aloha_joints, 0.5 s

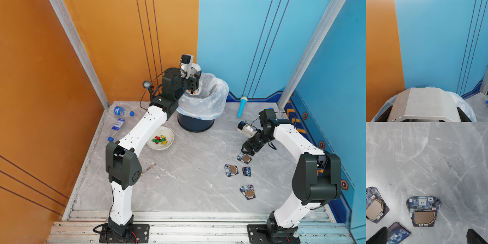R joints 1 99 74 -52 -14 -43, 364 -260 98, 23 24 -94, 71 -70 0, 84. L joints -28 116 116 -1 0 0, 554 18 406, 89 -46 -1, -46 -89 0, 62. Camera -123 51 882, 63 1 -77, 1 -100 -1
[-0.485, 2.027, 2.029, -0.012, -0.003, 0.005, 0.67, 0.010, 1.720, 1.298, -0.903, -0.237, -0.747, 0.90]

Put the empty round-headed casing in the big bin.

[-0.475, 2.413, 2.496, -0.011, -0.004, 0.008, 0.22, 0.010, 1.720, 1.298, -0.903, -0.237, -0.747, 0.90]
